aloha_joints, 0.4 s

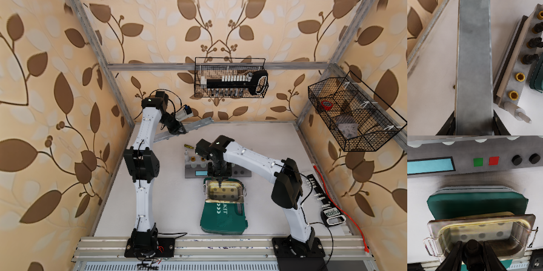R joints 53 122 114 -84 5 57, 254 6 137, 5 -8 -100, -7 -99 7, 26. L joints -4 132 144 -85 30 56, 482 186 223, 22 -52 -82, -91 -42 3, 38. Camera -144 71 879, 67 1 -75, 0 -100 -1
[-0.074, 2.303, 2.513, -1.478, 0.529, 0.979, 0.37, 0.924, 2.126, 1.987, -1.467, 0.088, 0.997, 0.25]

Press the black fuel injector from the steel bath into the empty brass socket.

[-0.074, 2.303, 2.513, -1.478, 0.529, 0.979, 0.00, 1.019, 2.106, 2.041, -1.319, 0.470, 1.091, 0.00]
